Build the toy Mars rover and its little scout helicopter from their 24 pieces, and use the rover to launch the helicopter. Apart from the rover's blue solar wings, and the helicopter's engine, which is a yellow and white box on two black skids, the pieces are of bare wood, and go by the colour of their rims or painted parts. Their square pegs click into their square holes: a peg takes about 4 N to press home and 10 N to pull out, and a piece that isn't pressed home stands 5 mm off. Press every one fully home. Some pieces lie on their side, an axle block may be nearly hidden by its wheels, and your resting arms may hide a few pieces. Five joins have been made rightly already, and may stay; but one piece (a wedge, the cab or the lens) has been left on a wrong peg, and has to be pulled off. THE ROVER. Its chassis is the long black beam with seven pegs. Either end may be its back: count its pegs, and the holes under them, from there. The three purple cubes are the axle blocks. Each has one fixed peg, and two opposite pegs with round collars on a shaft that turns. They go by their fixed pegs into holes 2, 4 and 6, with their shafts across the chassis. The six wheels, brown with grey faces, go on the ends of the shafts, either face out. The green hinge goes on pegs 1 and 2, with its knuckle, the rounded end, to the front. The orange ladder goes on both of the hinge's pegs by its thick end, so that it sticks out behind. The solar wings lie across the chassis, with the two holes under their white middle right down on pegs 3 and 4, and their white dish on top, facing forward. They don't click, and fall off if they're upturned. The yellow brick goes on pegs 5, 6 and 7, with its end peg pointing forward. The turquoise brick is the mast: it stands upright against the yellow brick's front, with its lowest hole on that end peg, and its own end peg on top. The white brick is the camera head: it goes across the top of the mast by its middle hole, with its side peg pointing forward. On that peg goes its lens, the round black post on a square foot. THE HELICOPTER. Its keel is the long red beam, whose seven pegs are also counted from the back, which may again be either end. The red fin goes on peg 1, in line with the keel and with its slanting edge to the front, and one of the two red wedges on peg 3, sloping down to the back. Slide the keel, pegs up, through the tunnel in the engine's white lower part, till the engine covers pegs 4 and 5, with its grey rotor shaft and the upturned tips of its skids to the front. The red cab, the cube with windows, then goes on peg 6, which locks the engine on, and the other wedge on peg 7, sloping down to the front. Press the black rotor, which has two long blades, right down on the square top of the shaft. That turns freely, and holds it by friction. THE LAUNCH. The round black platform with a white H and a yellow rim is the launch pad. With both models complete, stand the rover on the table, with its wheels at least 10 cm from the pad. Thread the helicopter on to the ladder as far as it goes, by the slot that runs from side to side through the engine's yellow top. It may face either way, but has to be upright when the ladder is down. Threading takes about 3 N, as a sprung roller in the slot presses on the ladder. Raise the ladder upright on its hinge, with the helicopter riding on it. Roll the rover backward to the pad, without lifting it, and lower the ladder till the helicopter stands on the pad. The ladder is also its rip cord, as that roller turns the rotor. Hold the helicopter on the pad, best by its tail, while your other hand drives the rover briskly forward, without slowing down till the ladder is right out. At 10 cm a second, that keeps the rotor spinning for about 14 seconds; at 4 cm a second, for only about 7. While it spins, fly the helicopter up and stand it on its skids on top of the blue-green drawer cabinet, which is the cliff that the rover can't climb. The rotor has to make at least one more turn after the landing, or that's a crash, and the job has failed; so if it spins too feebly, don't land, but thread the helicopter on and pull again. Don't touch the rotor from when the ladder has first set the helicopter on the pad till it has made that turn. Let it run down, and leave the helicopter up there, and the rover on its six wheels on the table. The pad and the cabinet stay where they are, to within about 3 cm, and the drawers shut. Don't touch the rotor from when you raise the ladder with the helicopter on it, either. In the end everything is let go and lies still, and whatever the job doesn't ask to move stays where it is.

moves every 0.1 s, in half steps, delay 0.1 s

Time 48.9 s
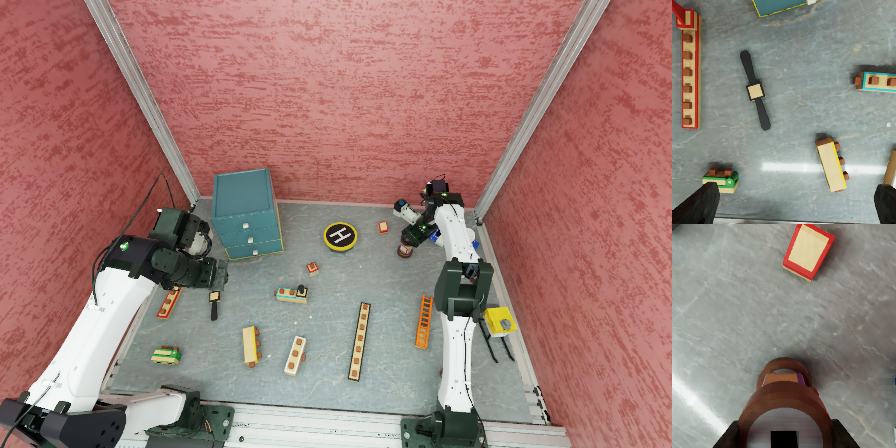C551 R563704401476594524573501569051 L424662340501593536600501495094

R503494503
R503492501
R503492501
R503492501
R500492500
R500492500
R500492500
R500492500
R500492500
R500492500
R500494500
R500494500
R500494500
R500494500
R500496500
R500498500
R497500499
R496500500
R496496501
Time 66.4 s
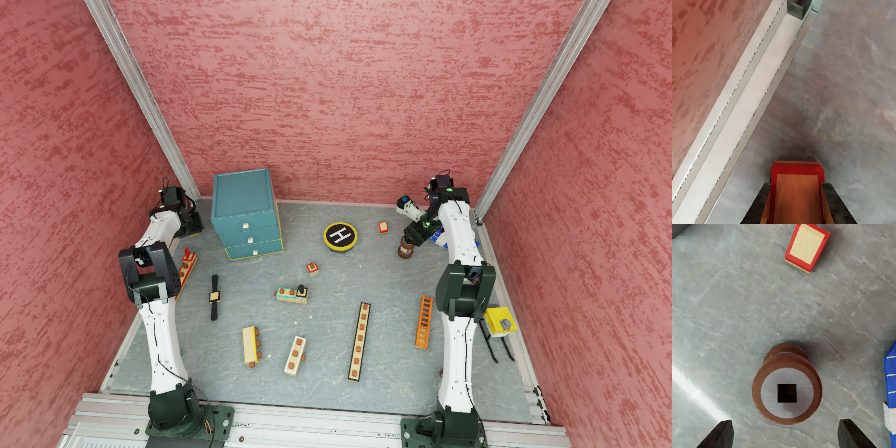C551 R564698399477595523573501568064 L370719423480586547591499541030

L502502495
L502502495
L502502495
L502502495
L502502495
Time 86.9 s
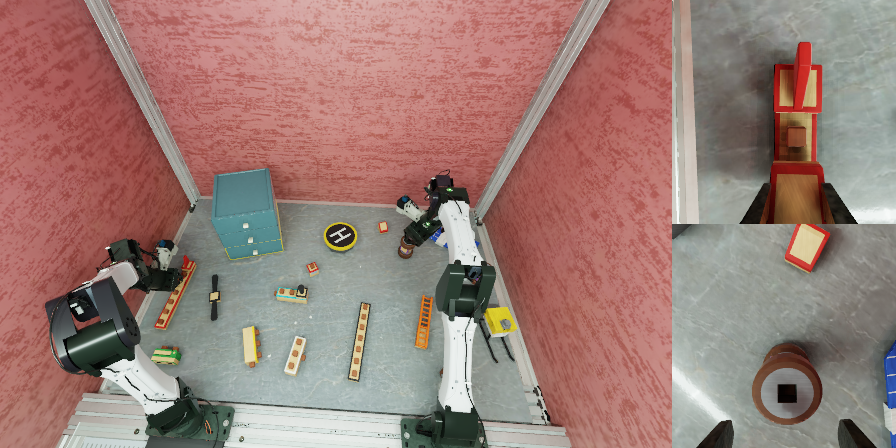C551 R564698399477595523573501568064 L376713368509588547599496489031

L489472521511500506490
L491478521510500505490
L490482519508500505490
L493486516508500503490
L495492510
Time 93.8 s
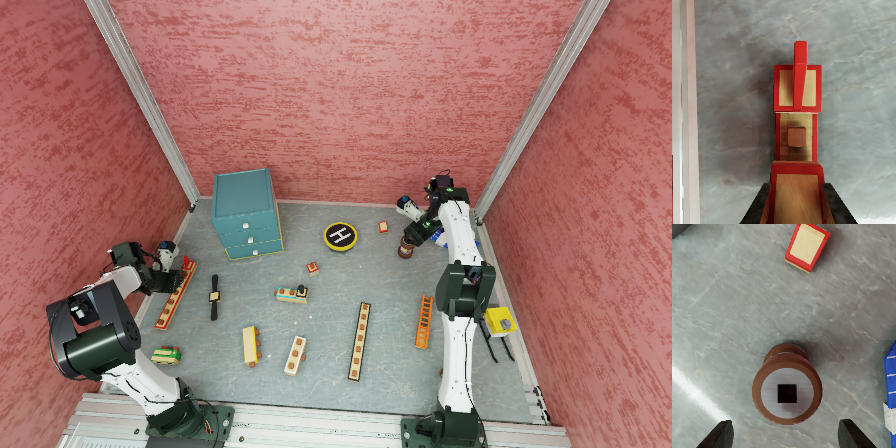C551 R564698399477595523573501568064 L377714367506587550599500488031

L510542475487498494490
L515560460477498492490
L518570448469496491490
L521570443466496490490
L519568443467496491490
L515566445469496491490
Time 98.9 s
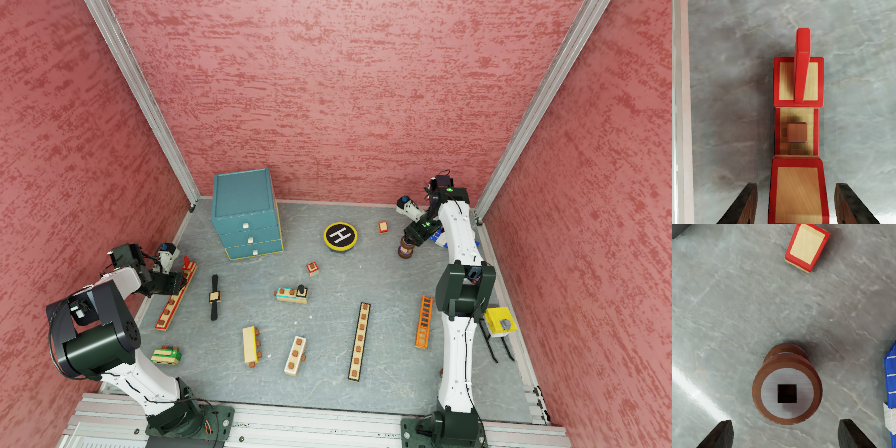C551 R564698399477595523573501568064 L377714366506587549599499489048

L528442472497502499500
L558460462491504499500
L581472454484504498500
L566494459484502498500
L565510453481498496500
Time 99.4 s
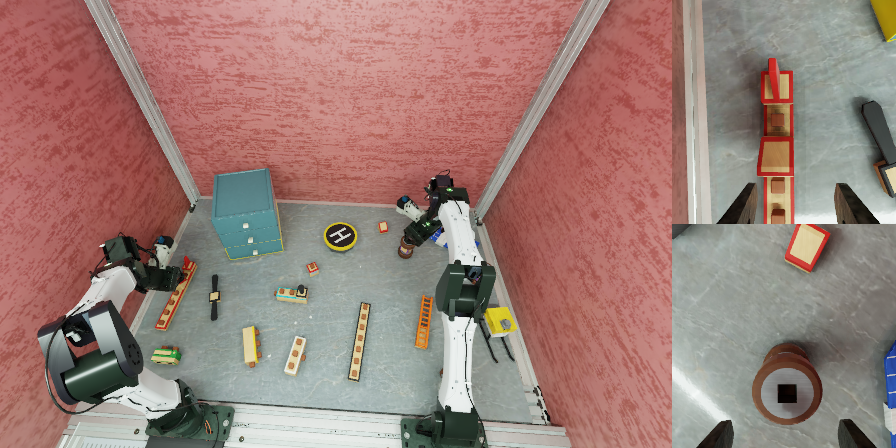C551 R564698399477595523573501568064 L383701363506586551599502485048

L568522448480494497500
L579520444480494499500
L563512458487496499500
L558512460489492500500
L561516459487492501500
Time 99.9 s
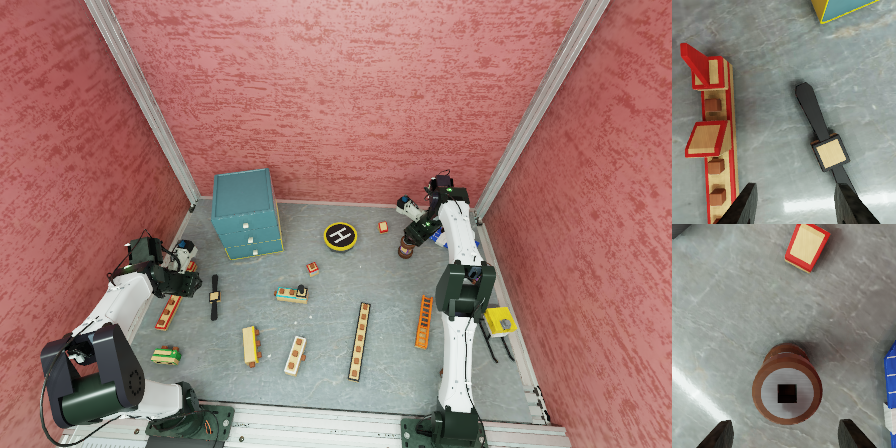C551 R564698399477595523573501568064 L397700357508589545598500482048

L576520451485492499500
L558516460487494501500
L551516461487490501500
L555518459488490502500
L570520454488490502500
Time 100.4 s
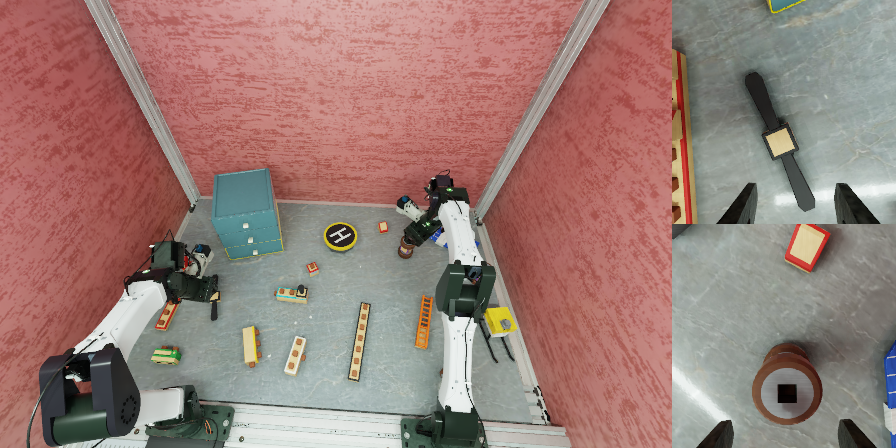C551 R564698399477595523573501568064 L411700353509590542598500481048

L553518460488490502500
L548518462488488502500
L549520462488488502500
L564520456489490504500
L547518460491490504500
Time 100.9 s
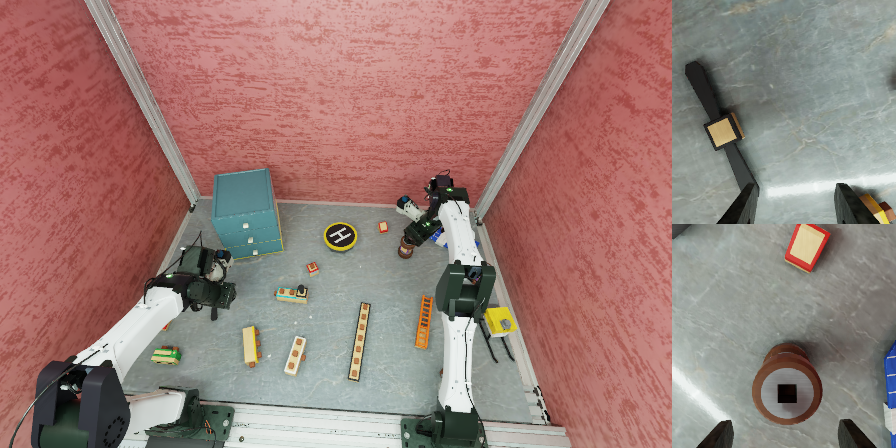C551 R564698399477595523573501568064 L426700347510592539598498479048

L541518463491486505500
L546518463491486505500
L561518459490488506500
L543518466491488505500
L537518473492486507500
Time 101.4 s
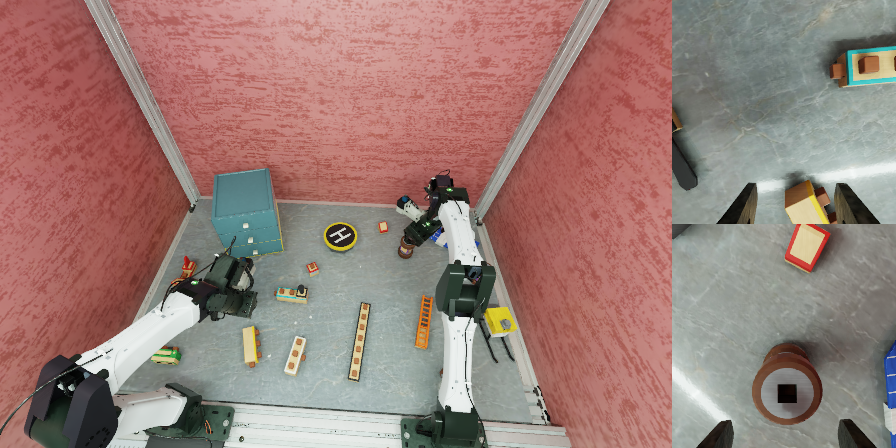C551 R564698399477595523573501568064 L441701341511593536597497477048

L544516476492486507500
L562514472493488509500
L546508480494490507500
L543508483497486508500
L547508482497486508500
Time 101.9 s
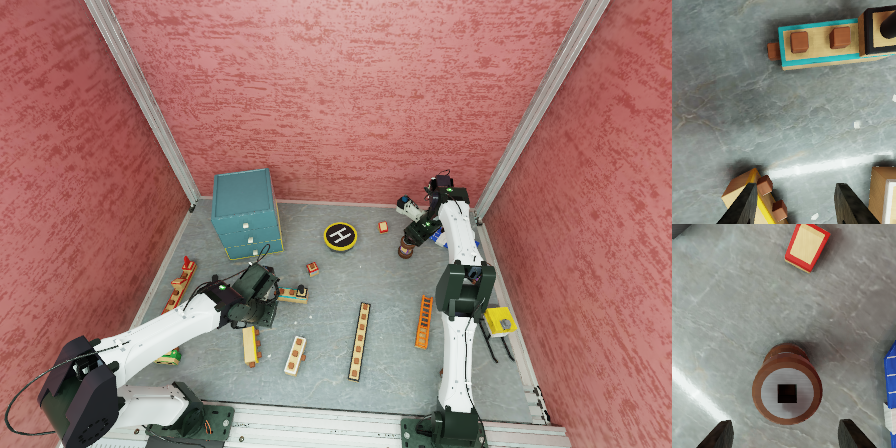C551 R564698399477595523573501568064 L454703335511594532597497478048

L563512475497490508500
L546510480497490508500
L541510484497488508500
L547510482497488510500
L562512478497490510500
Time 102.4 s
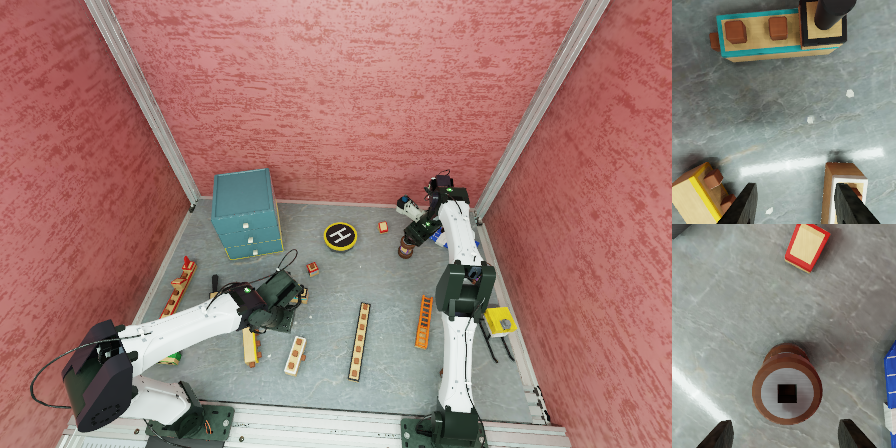C551 R564698399477595523573501568064 L467703331510595529598496479048

L544512481497492510500
L540512482497490510500
L544512481498490511500
L562514476498492511500
L543516479500494511500
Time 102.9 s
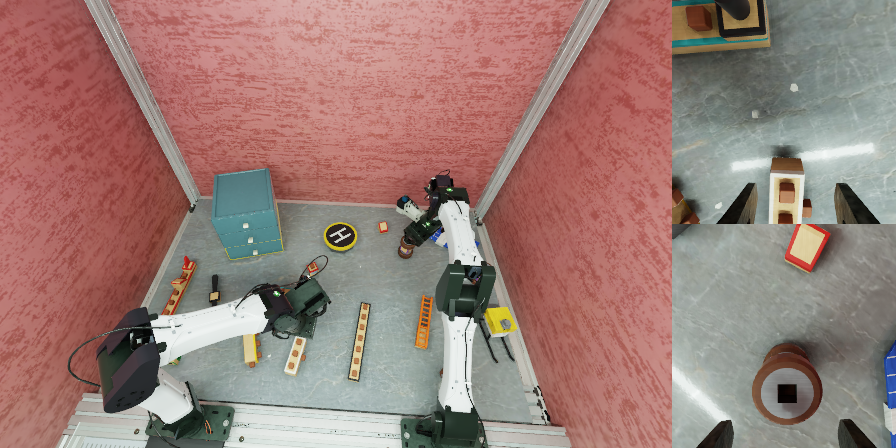C551 R564698399477595523573501568064 L481704327510596527598495479048

L538516481500492511500
L542514481498492511500
L562514478498494511500
L542518481498494511500
L537520479499494513500
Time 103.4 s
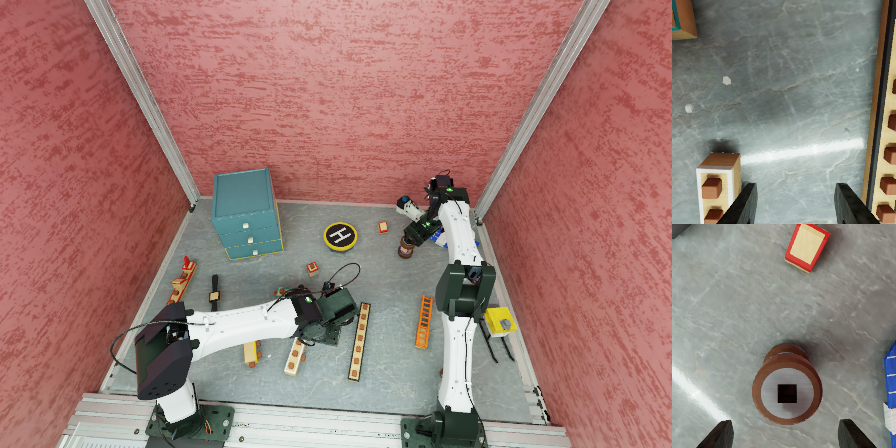C551 R564698399477595523573501568064 L496704323511596524597494478048

L541520478497494514500
L554520475496496512500
L541522478497496514500
L524522480495496515500
L517522483495496515500
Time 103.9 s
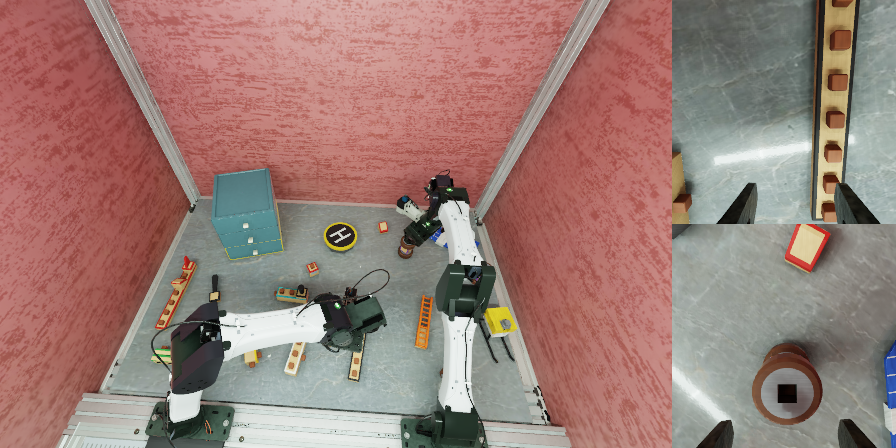C551 R564698399477595523573501568064 L509705319511597522597494478048

L516522481492498514500
L514524480492498514500
L508524482494498513500
L502524484495498515500
L500524483495500515500
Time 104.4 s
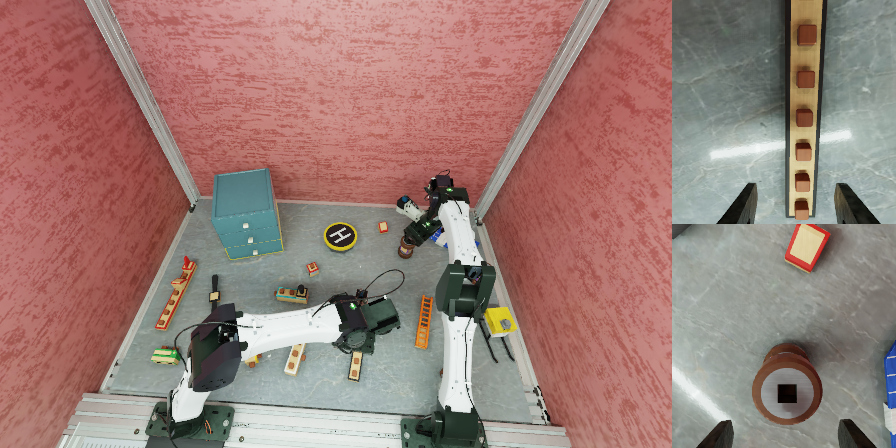C551 R564698399477595523573501568064 L516705317510598519598494479048

L501524485496500512500
L501526485496500512500
L501524485496498512500
L498524488496498512500
L491522488499498513500
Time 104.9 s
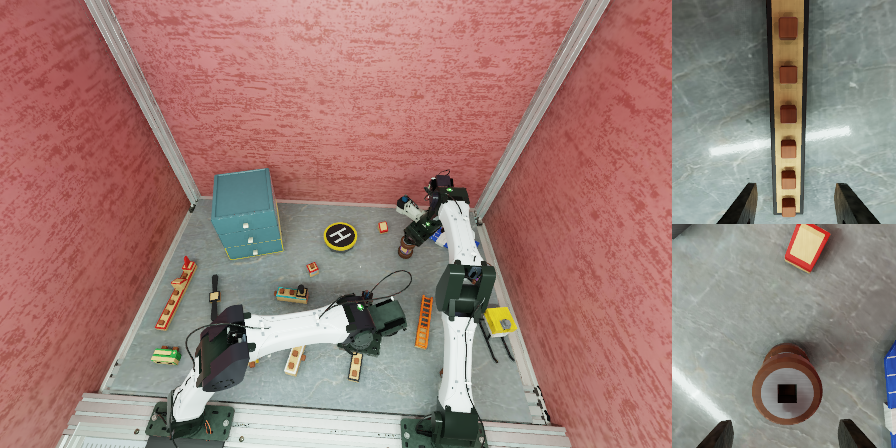C551 R564698399477595523573501568064 L519706316510598517597494478048

L486522491499498513500
L486522492499498513500
L486522492500498511500
L487524494500498511500
L487520494500498511500
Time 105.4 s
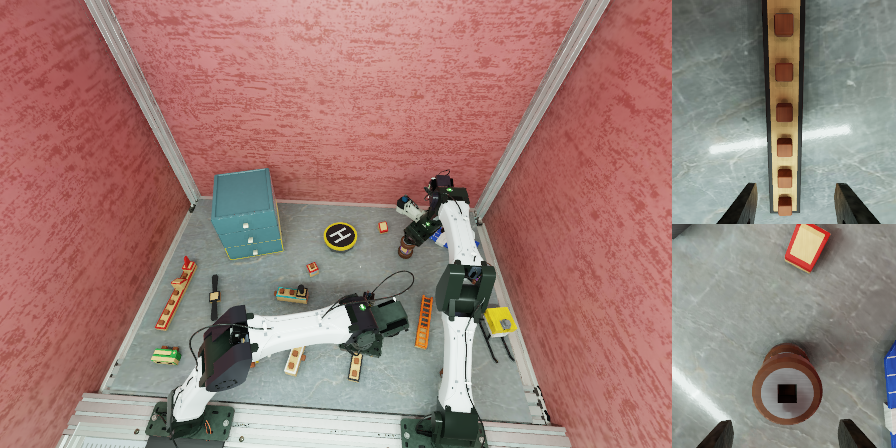C551 R564698399477595523573501568064 L519706315509598517598495479048

L486516497501500508500
L489510500502500506500
L493502505
L494502502
L494502502
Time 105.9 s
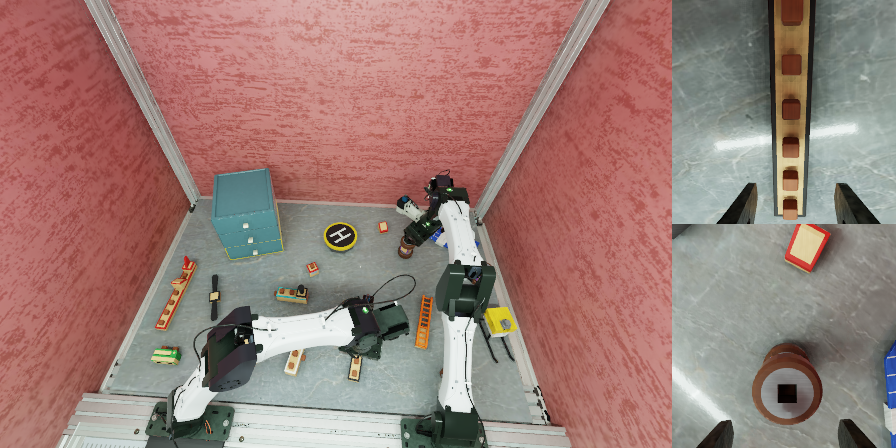C551 R564698399477595523573501568064 L518709315505599516598499479048

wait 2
L503496501
L503494501
L503494501
L503494501
L503496501
L503514503
L503530507
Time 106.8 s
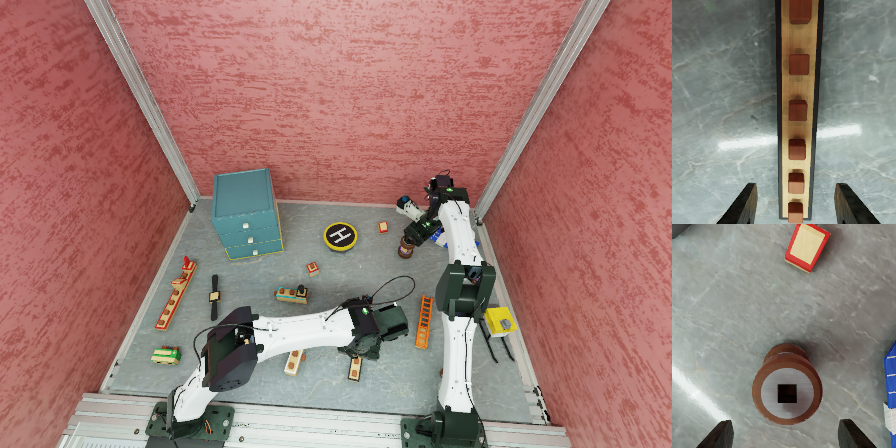C551 R564698399477595523573501568064 L517709315503599517598500479048

L502530506
L505534509
L506536510
L504544511
L501538508
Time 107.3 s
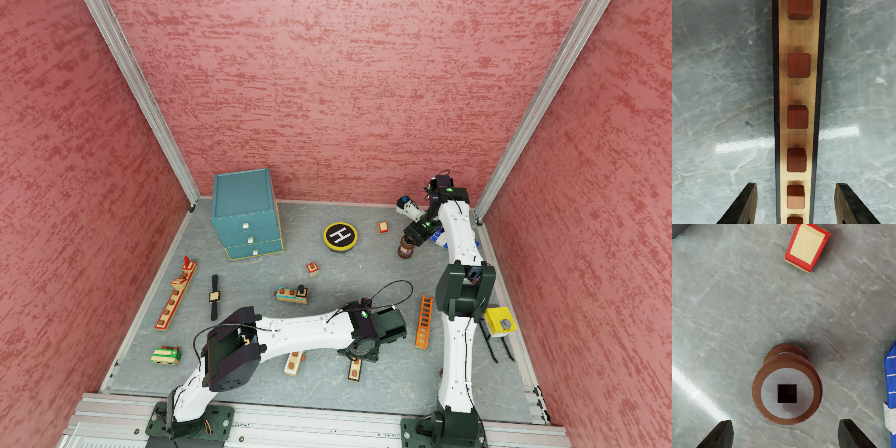C551 R564698399477595523573501568064 L517713315505598517598499479048

L503536507
L501536508
L501536508
L498540507
L498540507
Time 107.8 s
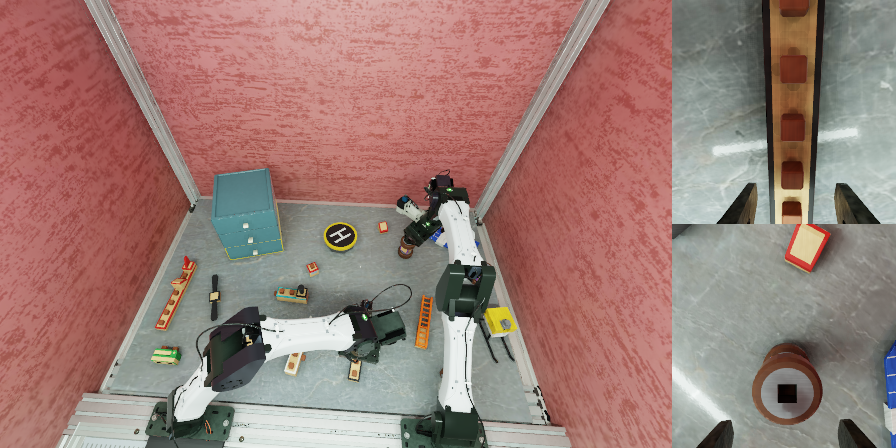C551 R564698399477595523573501568064 L518717315506598517598498478048

L497538508
L497532508
L496526506
L497522508
L496522506
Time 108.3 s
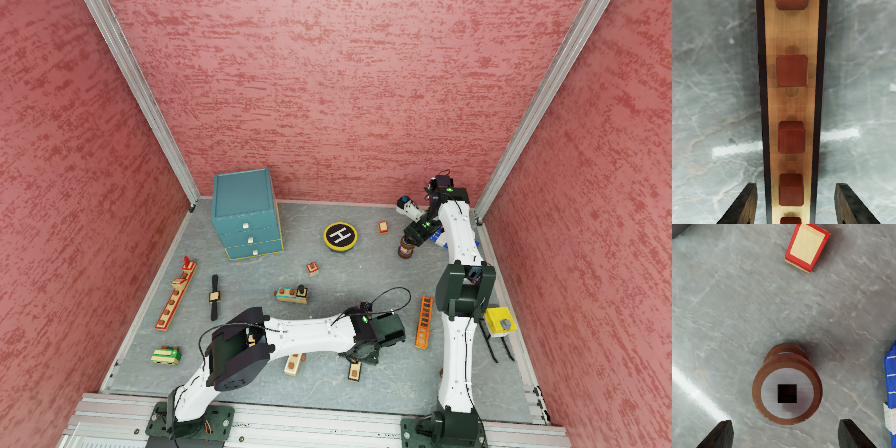C551 R564698399477595523573501568064 L519719315506598517598498478048

L494522507
L494522507
L493518505
L496510501
L500502500
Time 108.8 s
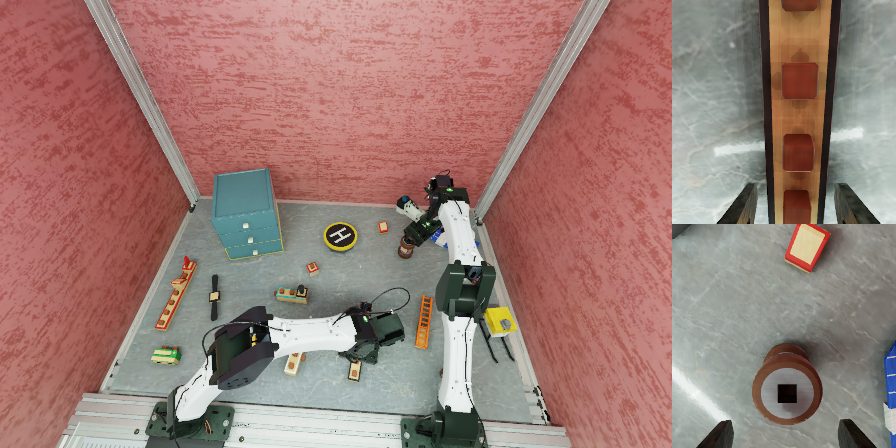C551 R564698399477595523573501568064 L518722316504598517598500478048

hold
L502500499498500501460
L502500499498500501460
L502498499498500501471
L504498499499500498470
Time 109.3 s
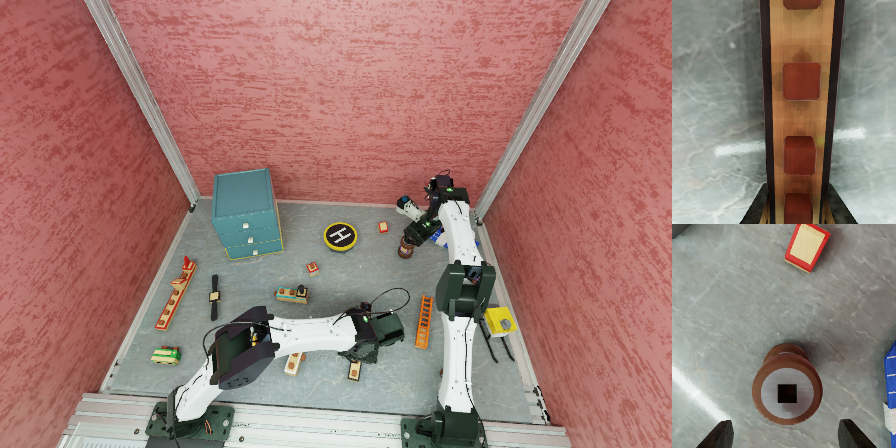C551 R564698399477595523573501568064 L518722316504598517598500478031

L504498500499500498470
L504498500
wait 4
R497496499500514500506 L502476499
R496494500500528500506 L502454499
R497490499500540500500 L486430492
R500468506508544499500 L472416487
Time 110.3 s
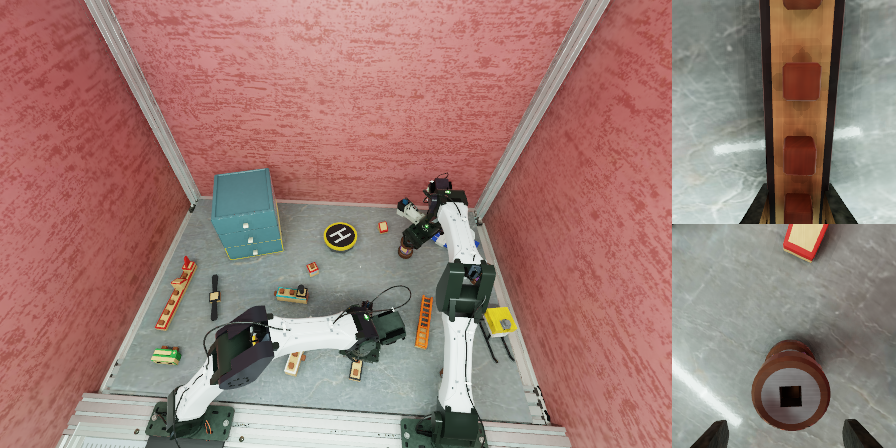C551 R564702398478595520578504563070 L519720316504599516598499478031

R499452513512538498500 L464418484
R499450515514534499500 L456422481
R501458514512532498500 L452436480
R503468507510528498500 L445456479
R503470507509524496500 L452466482
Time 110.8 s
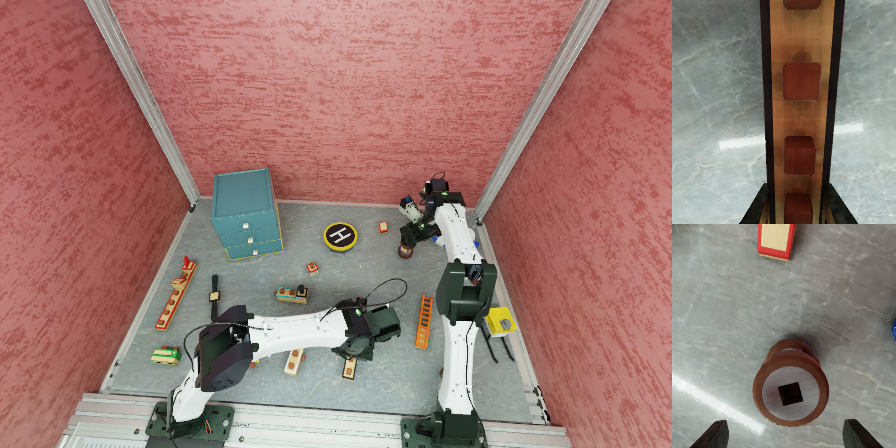C551 R564700398484595525590504544070 L512711314503599515598500478031

R500468506509520496500 L462470485
R501466508509516496500 L474470489
R500464506510526498500 L484470493504498494490
R500464504510538498500 L492472495504498494490
R497462503509548496500 L494474496504498494490
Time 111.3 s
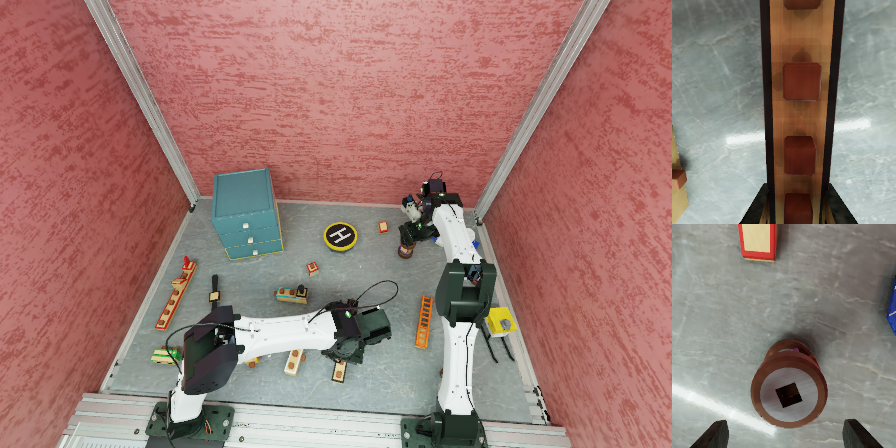C551 R564700398487596526594504534070 L507710312502599515598502478031

R497458508511552496500 L494474496504498494490
R497460508512554498500 L494474496504498494490
R502464506510556498500 L494474496504498494490
R506466504509558496500 L496476495502500495490
R507464506509558496500 L499484496
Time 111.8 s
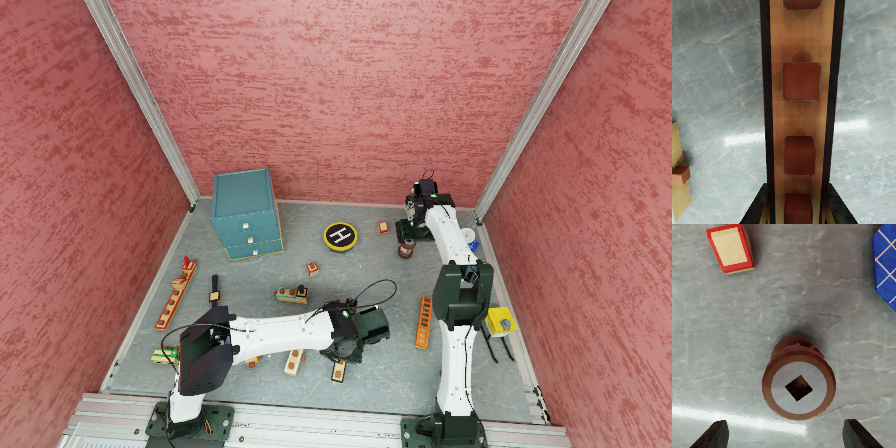C551 R561699397495596528600503506070 L507708312503599515598500479031

R504462505511558496500 L497498499
R504462505511558496500 L497506499
R507462506511560496500 L497506499
R508462505511560496500
R510468505509560496500
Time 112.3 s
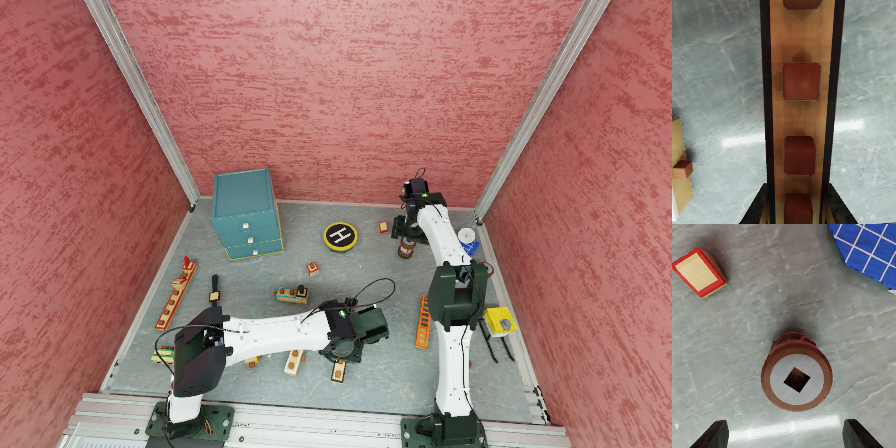C551 R560697397506595529597502474070 L507706312505599516598499479031

R513482501505560496500
R513494501502544495500
R513508499498528494500
R513512495495516493500
R511506500500510494500
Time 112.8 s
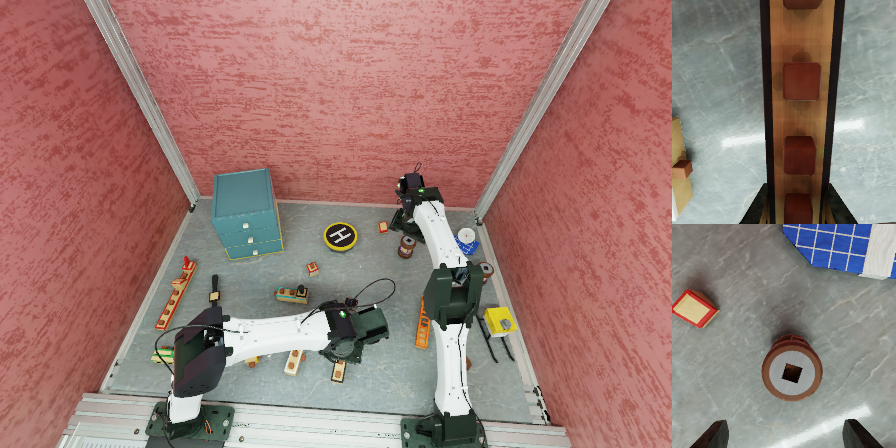C551 R560693397513595529587503450070 L507706312505599516598499478031

R510502503502508493500
R510500503502506493500
R506500504502504495500
R503502503
hold
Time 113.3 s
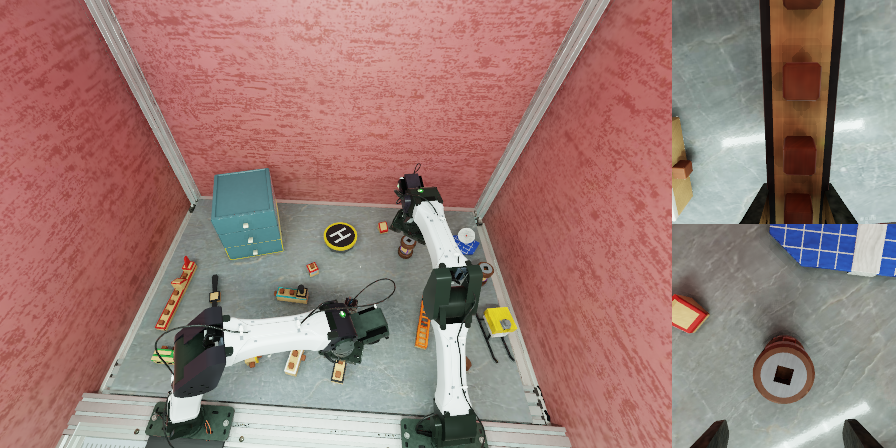C551 R562693397516594529585501447070 L507706312505599516598499478031

hold
hold
hold
R500504500
hold
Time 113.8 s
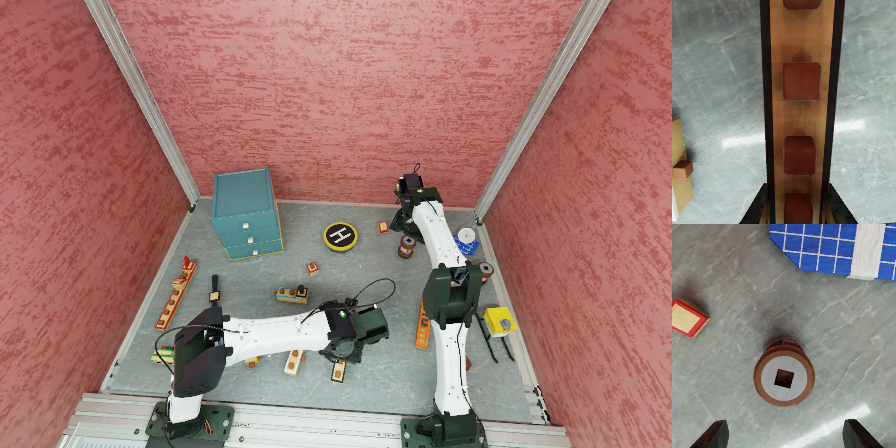C551 R562693398517594529585501447070 L507706312505599516598499478031

hold
hold
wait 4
R504518505
R506536510
R506532510
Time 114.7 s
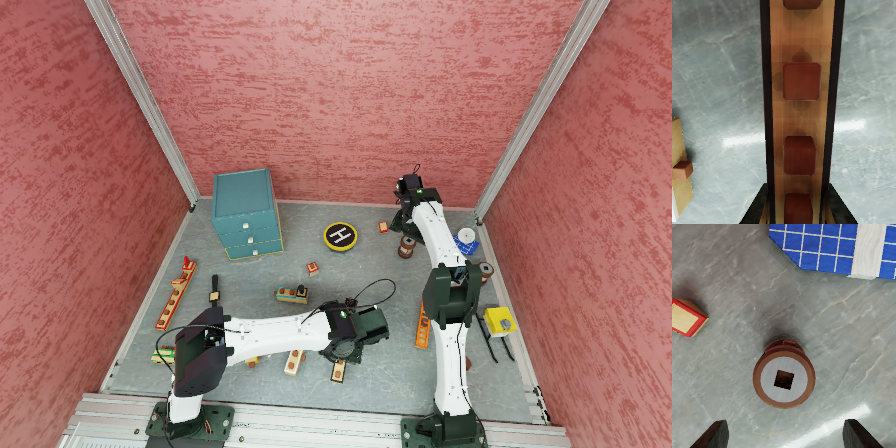C551 R562695398517594529585501447070 L507707312504599516598499478031

R505532513
R504530516502498499500
R505532513
R505522513
R506520510
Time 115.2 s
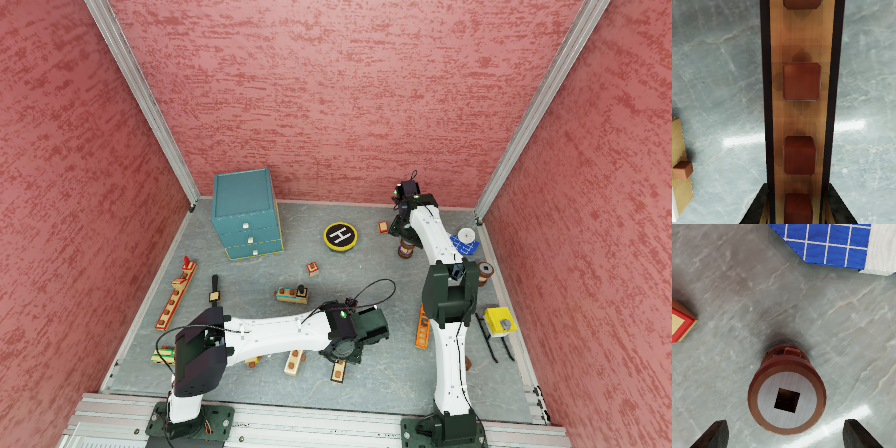C551 R562702399517594528585500447070 L507707312504599516598499478031

R506516510
R507518508
R507520508
R509522507
R509522507
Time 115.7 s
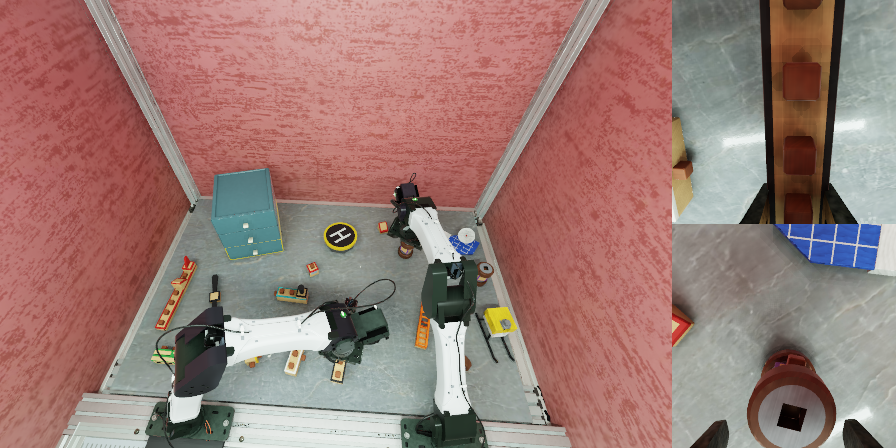C551 R562705400517594529585501447070 L507707312504599516598499478031

R508516505
R508510505
R508506505
R510504503
R510504503
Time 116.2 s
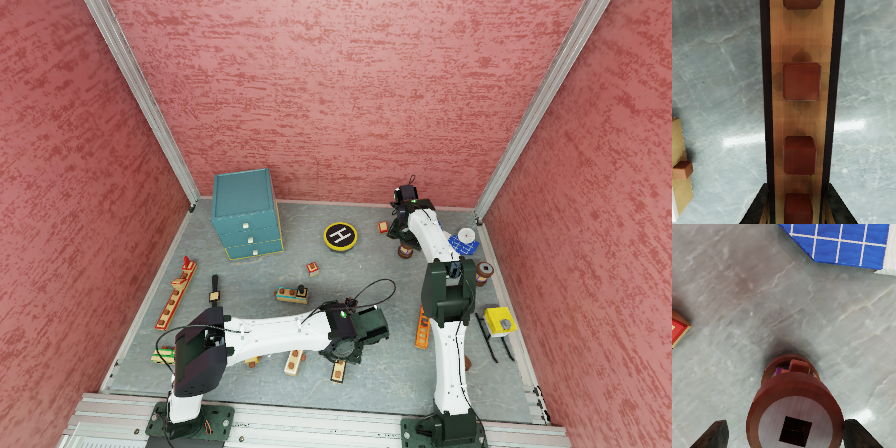C551 R562706401517594529585501448070 L507707312504599516598499478031

R509504501
R509504501
R507502502
hold
hold
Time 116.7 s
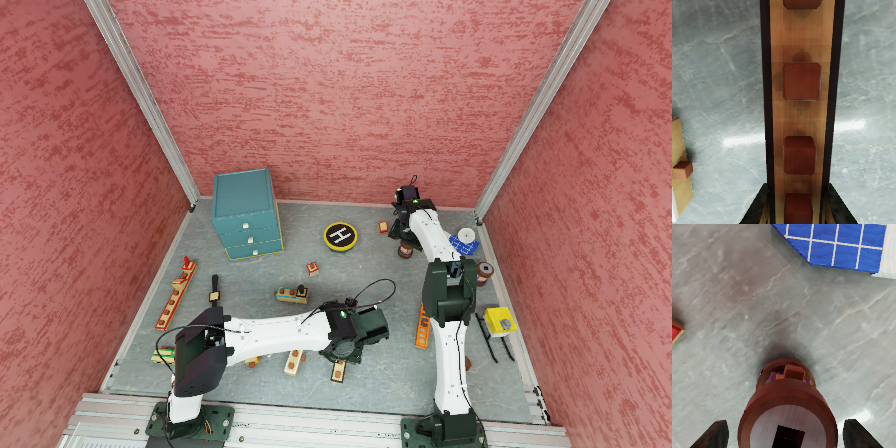C551 R563707401517594529585500448070 L507707312504599516598499478031

hold
R496498501
R496498501
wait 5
R498498501501498502460
R498498501501498502460
R498498501501500502460
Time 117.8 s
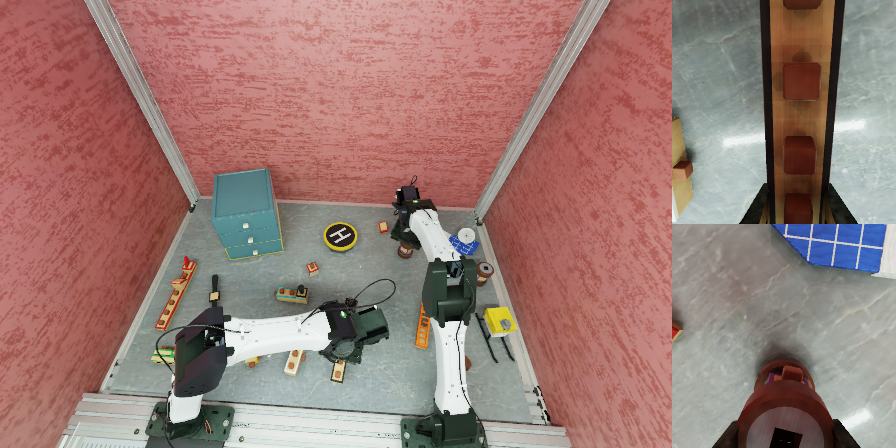C551 R563707401517594529585500448051 L507707312504599516598499478031

R498498501501500502460
R498498501501500502460
hold
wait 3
R500476500 L498456501494498490490
R500454500 L496412501487496477490
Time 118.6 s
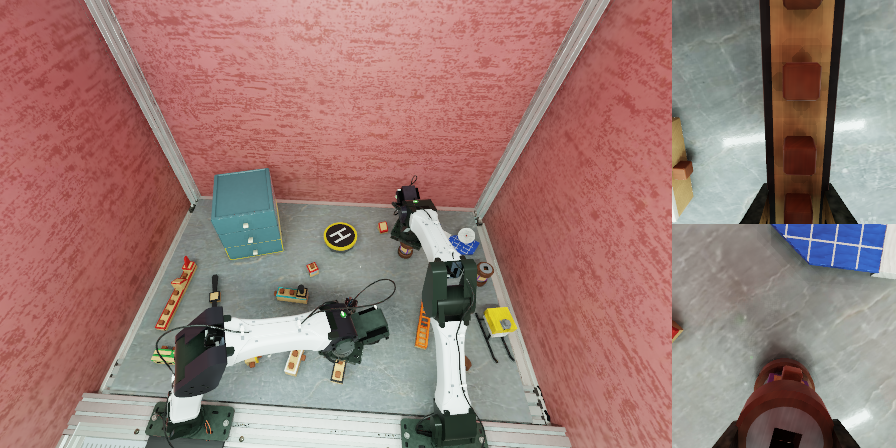C551 R563707401517594529585501448051 L506707312504599516598499478031

R500430496505486502490 L494372502478494466490
R500418489507472506490 L492338501476492454490
R497420469507460508490 L486334497472494451490
R493400460513456510490 L480348488469498452490
R484388453520452512490 L476368483467500455490
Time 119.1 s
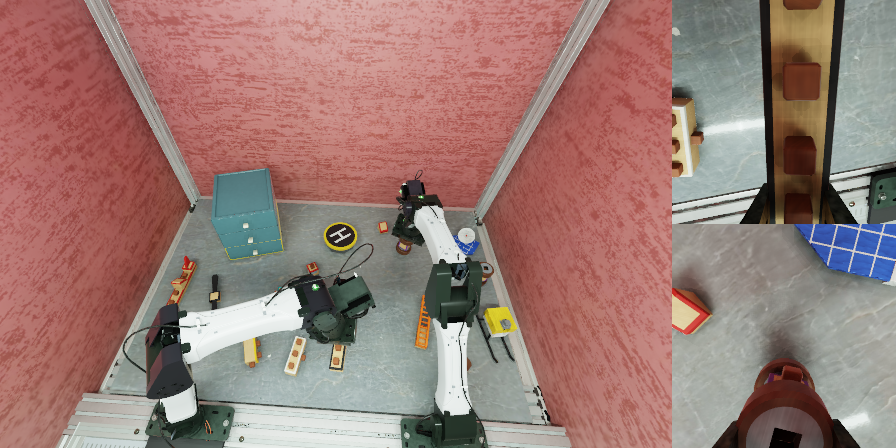C551 R561701399507595530591506459051 L505685314523597506597478486031

R473386457525450514490 L476380483467502455490
R465402447525448514490 L476386482467502453490
R460416442523448515490 L479386480468504450490
R458428435522450513490 L484394481472504449490
R455428434523452515490 L488402479473504448490
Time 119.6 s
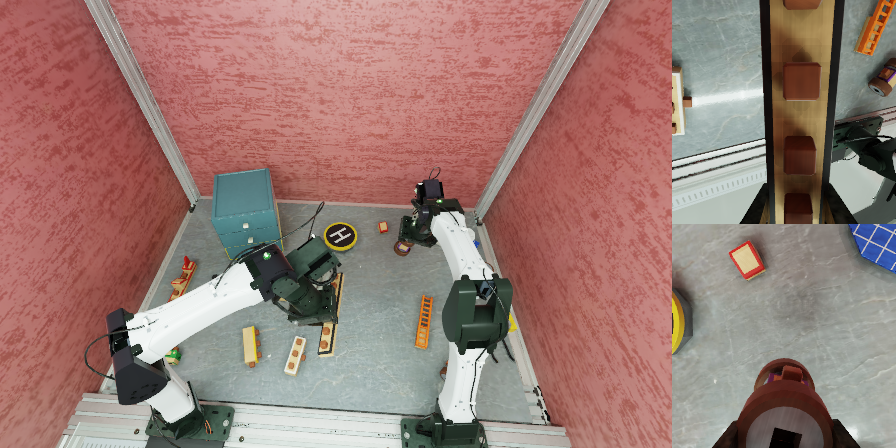C551 R556685386486592538598519490051 L498665316547588490588453500031

R466438451521462511490 L493422477479506457490
R463442450521464511490 L496436478479506457490
R461448444521464511490 L498446479479506457490
R463454444517466511490 L500454483480506460490
R459450439520464512490 L505450485483504455490
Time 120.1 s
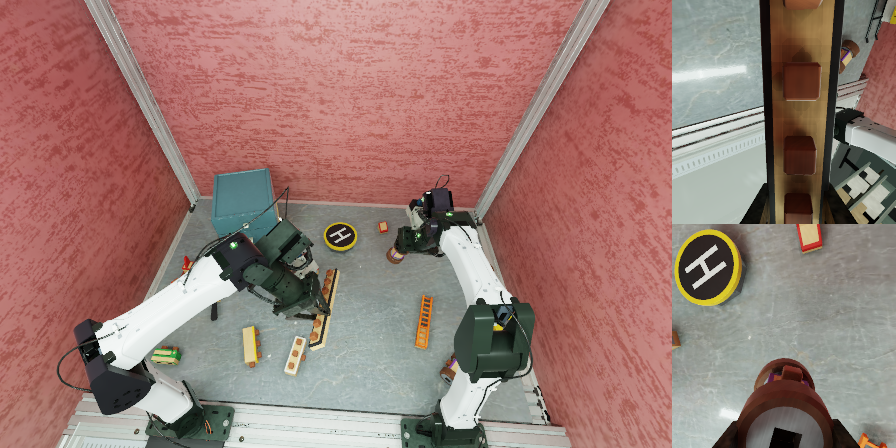C551 R550679376472588539596525511051 L495658315561577482579439509031

R453448435521462511490 L507450484482504453490
R457458433517466511490 L507454484484504455490
R454456430518464512490 L510454487490504463490
R448458428518462512490 L513458489497506469490
R448466428516464513490 L513462489499506477490
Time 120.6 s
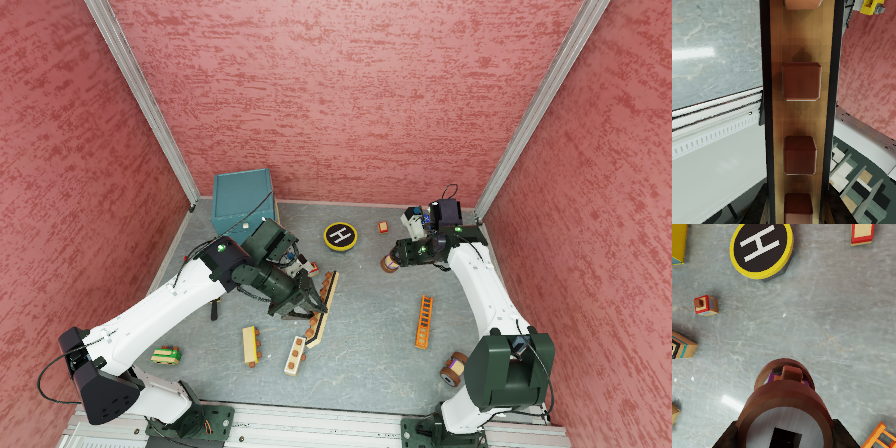C551 R544674364459582539590530530051 L494655315572565476569430517031

R447464424516462513490 L506466489501506480490
R445466420516460513490 L505468490500506483490
R450470425516464513490 L505470490502506482490
R447472420514462514490 L503474490501504485490
R445472414514460514490 L502482493500504489490
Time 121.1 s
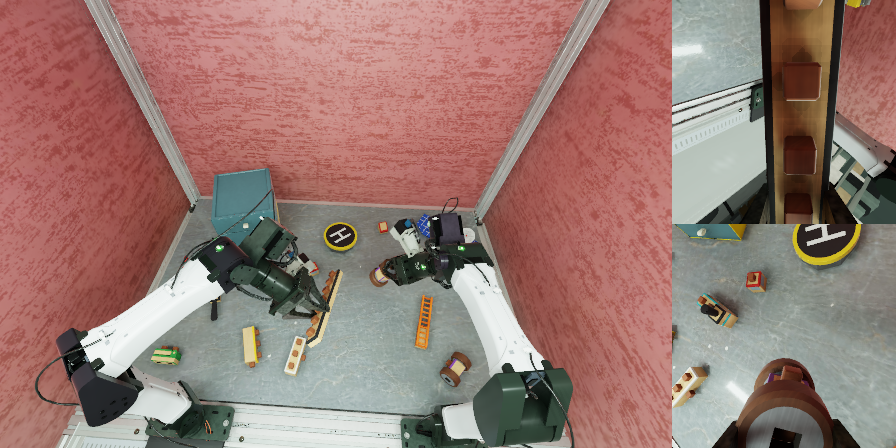C551 R535670350445576535579533552051 L495652314576560475564425516031

R451476424511464513490 L503490497500502494490
R449476419512462515490
R448476415513460516490
R456480425510464513490 L501504502
R453478422512460515490 L498506501
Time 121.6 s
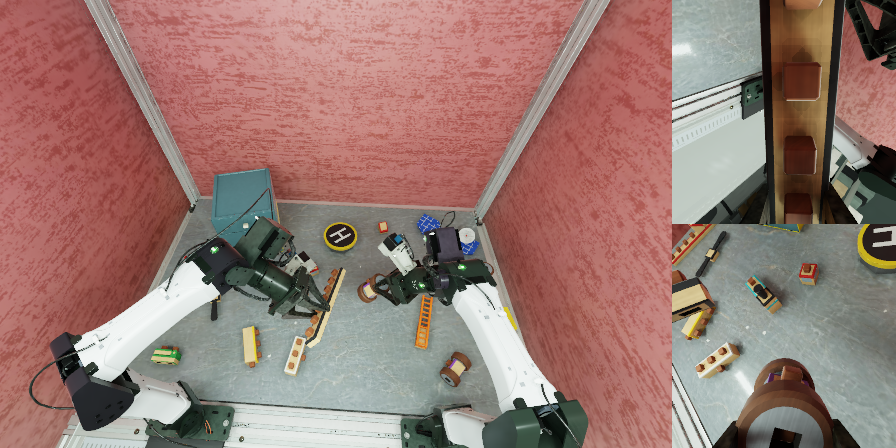C551 R527667337433570527563533570051 L495650313578557474561423516031

R449478419513458516490 L498506501
R444482412514452518490 L500504500
R444478412514450520490
R448476421514448520490
R453478428514448520490
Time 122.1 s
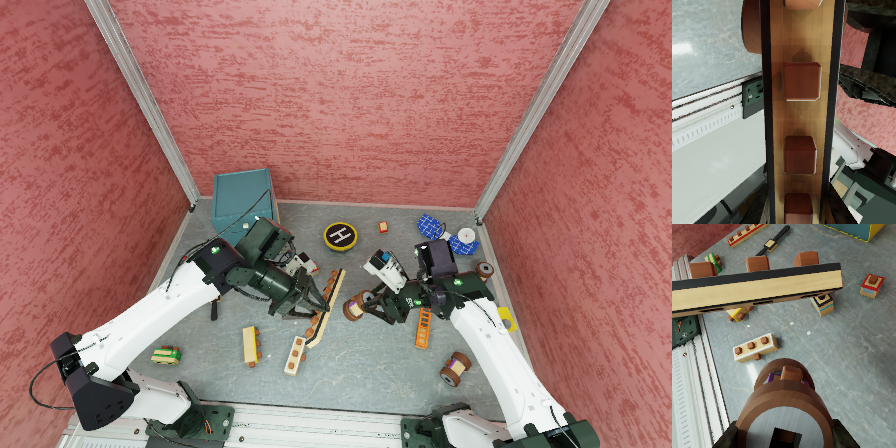C551 R517665325423562513540531586051 L495651313578557474562423516031

R468480446510462515490
R472482455508460516490
R470482460508458516490
R474482467506464515490
R474472472506474515490
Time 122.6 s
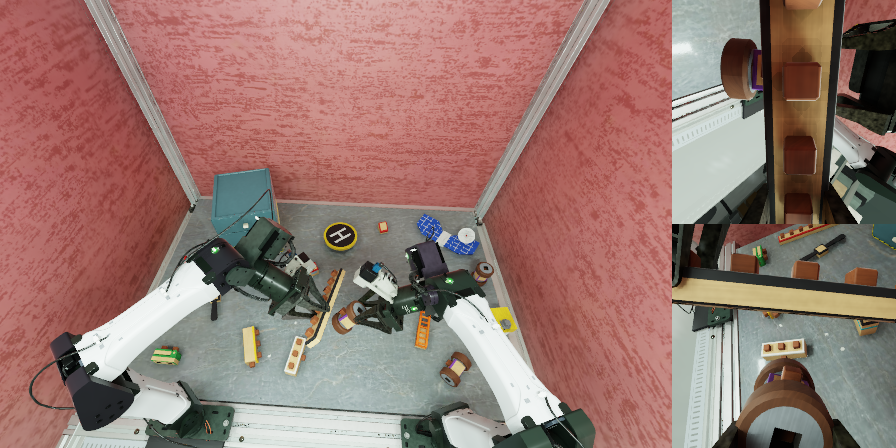C551 R512664319418557498517528595051 L495651313578557474562423516031

R475468475505484513490
R474466478504488509490
R474468482503492507490
R476466488501494508490
R477470490501496508490
